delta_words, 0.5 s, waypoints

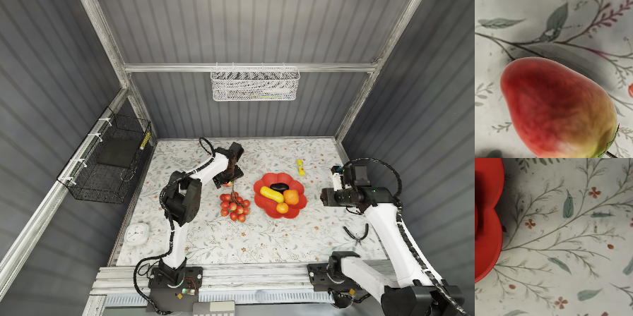R 370 701 374, -1 88 47, 100 0 1, 65. L -50 803 520, -4 98 21, 87 -6 49, 88. Camera 876, 0 77 64, 100 0 0

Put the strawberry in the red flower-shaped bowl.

R right 0 open 1 L left 3 down 48 away 21 ccw 18 tipright 5
